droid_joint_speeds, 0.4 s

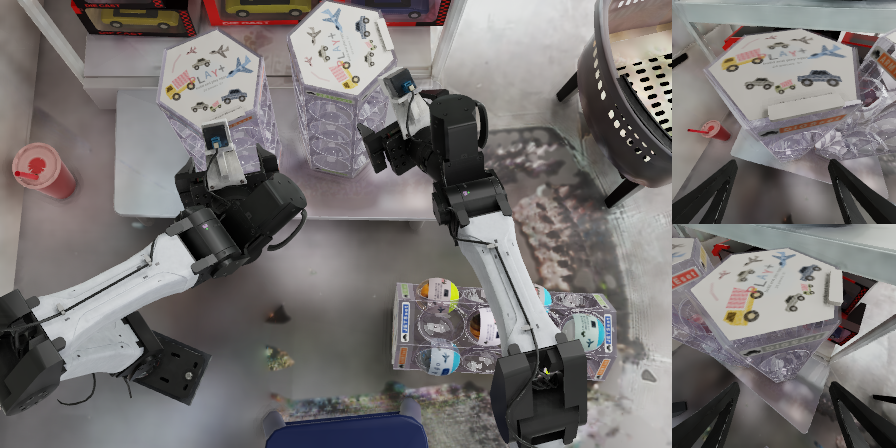R joints 36 123 102 -16 -16 -11, 462 81 475, 46 68 -57, 82 -57 -2, 95. L joints -31 72 48 -36 -50 -52, 307 276 474, 67 50 -55, 58 -82 -3, 95. Camera 49 -3 1544, 21 9 -97, 38 -92 0

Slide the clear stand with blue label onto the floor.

[-0.01, 0.24, 0.26, -0.02, -0.01, -0.01, 0.00, 0.13, 0.18, -0.01, 0.29, 0.07, 0.14, 0.00]
